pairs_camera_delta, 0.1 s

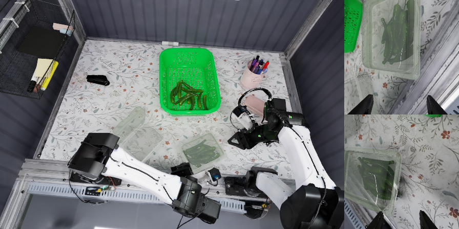R 239 96 799, -55 26 80, 74 -30 60, 42. L 54 212 743, 15 -15 98, 37 93 8, 65. Camera 854, 2 -48 -88

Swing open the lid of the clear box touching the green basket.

R: position x=-6 y=+8 z=+13 rotation rx=-0.1 ry=-0.2 rz=-0.3 | L: position x=+6 y=+6 z=+14 rotation rx=+0.0 ry=+0.2 rz=+0.3 grip=+1
